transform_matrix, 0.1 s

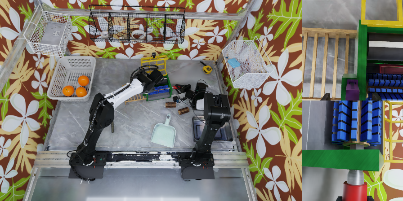R 457 -220 69, 69 66 -29, 31 9 94, 24. L 413 -2 123, 53 12 -84, 21 -98 0, 42. Camera -161 -26 981, 49 -2 -87, 0 -100 2
right matrix: -0.651 0.314 0.691 0.457 0.746 0.093 0.660 -0.220 0.142 0.945 -0.295 0.069; gripper: 0.024
left matrix: 0.824 0.210 0.526 0.413 0.175 -0.978 0.115 -0.002 0.538 -0.003 -0.843 0.123; gripper: 0.042

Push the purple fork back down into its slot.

right matrix: -0.651 0.313 0.691 0.457 0.745 0.093 0.660 -0.220 0.142 0.945 -0.294 0.069; gripper: 0.018
left matrix: 0.827 0.193 0.528 0.413 0.161 -0.981 0.106 -0.005 0.539 -0.002 -0.842 0.113
